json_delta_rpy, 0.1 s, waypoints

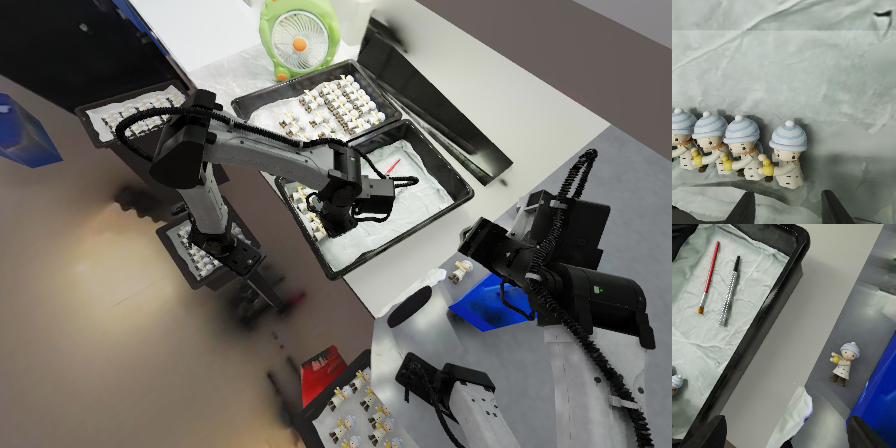R 237 -207 226, 51 30 -81, 10 -95 -29, 70. L 179 91 85, 8 18 -98, -45 -87 -20, 38. Camera -84 -90 721, 38 24 -90, 54 -84 0

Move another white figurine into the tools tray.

{"right": {"position": {"x": -0.3, "y": 0.0, "z": -0.1}, "rotation": {"roll": -0.3, "pitch": -0.3, "yaw": -0.1}}, "left": {"position": {"x": 1.0, "y": -0.7, "z": -11.6}, "rotation": {"roll": 1.2, "pitch": -0.9, "yaw": 0.5}, "grip": 0.42}}
